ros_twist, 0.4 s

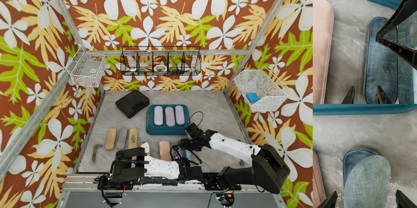R 194 -122 43, 15 27 -95, 5 -96 -26, 80. L 120 -72 41, 63 -14 -76, 10 -96 26, 29. Camera -117 63 864, 64 1 -77, 0 -100 -1

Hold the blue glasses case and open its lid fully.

right_twist: {linear: {x: 0.000, y: -0.001, z: -0.001}, angular: {x: 0.00, y: 0.00, z: 0.01}}
right_gripper: {position: 0.080}
left_twist: {linear: {x: 0.006, y: -0.006, z: -0.027}, angular: {x: -0.01, y: 0.00, z: -0.08}}
left_gripper: {position: 0.028}
